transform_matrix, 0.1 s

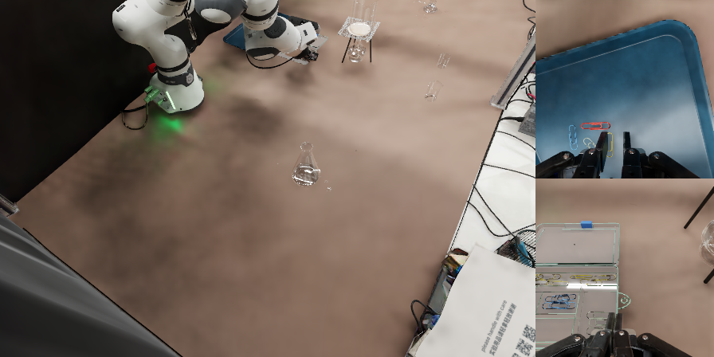R 286 -106 23, -1 65 -76, 100 1 0, 3. L -6 -65 27, 0 1 -100, -93 37 1, 20. Camera 845 -1142 900, -36 44 -82, 83 55 -7
right matrix: -0.006 1.000 -0.006 0.286 0.764 0.008 0.645 -0.106 0.645 0.000 -0.764 0.023; gripper: 0.003
left matrix: -0.366 -0.931 -0.001 -0.006 -0.931 0.366 0.014 -0.065 -0.012 0.006 -1.000 0.027; gripper: 0.020

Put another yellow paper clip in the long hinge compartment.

right matrix: -0.005 1.000 -0.006 0.287 0.764 0.008 0.645 -0.105 0.645 -0.001 -0.764 0.023; gripper: 0.000
left matrix: -0.355 -0.935 0.006 -0.004 -0.935 0.355 0.005 -0.063 -0.007 -0.004 -1.000 0.026
